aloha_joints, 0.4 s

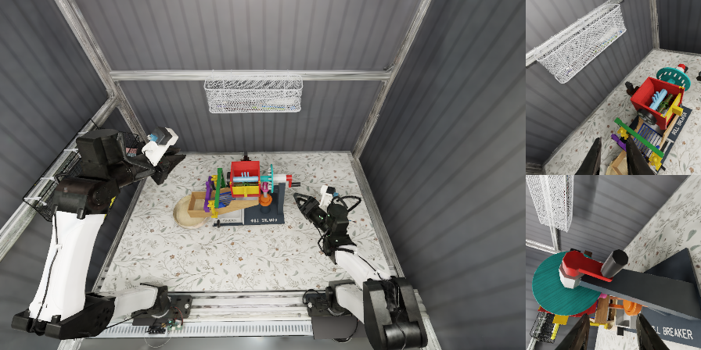R joints 4 63 18 38 -30 64, 328 -191 194, 81 57 -12, 12 -37 -92, 42. L joints -10 73 103 -55 25 33, 311 181 458, 74 -56 -37, -67 -65 -36, 20. Camera -119 -55 894, 63 0 -78, -1 -100 -1
[-0.172, 1.270, 1.800, -0.955, 0.431, 0.578, 0.22, 0.062, 1.106, 0.316, 0.672, -0.516, 1.121, 0.46]

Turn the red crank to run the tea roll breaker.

[-0.172, 1.270, 1.800, -0.955, 0.431, 0.578, 0.24, 0.032, 1.204, 0.320, 0.811, -0.541, 1.269, 0.46]
